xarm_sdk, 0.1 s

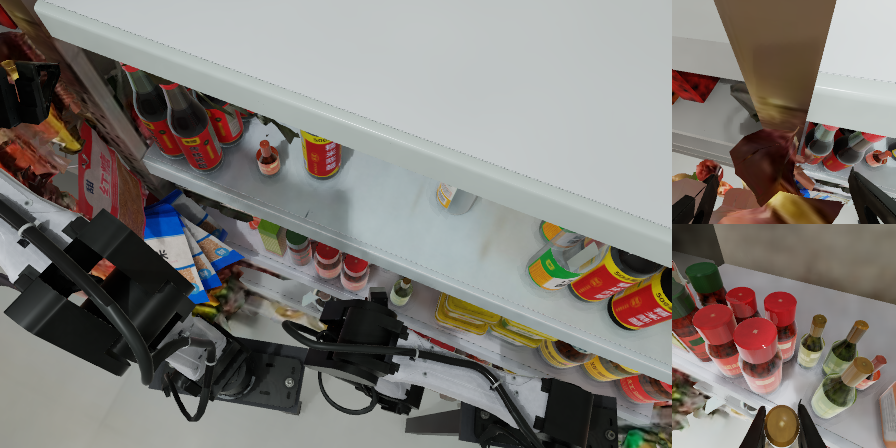R 192 28 153, 90 14 -42, 16 -99 0, 20. L 277 500 684, 84 0 -54, -2 -100 -3, 92. Camera -56 65 1176, 37 6 -93, 15 -99 0
right.set_servo_cartesian([192.5, 28.5, 153.1, 179.6, -65.1, 9.6])
right.set_gripper_position(182)
left.set_servo_cartesian([277.2, 500.3, 683.5, -177.3, -57.2, -3.3])
left.set_gripper_position(850)

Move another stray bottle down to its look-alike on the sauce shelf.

right.set_servo_cartesian([200.7, 27.0, 149.2, 177.5, -66.3, 11.1])
right.set_gripper_position(0)
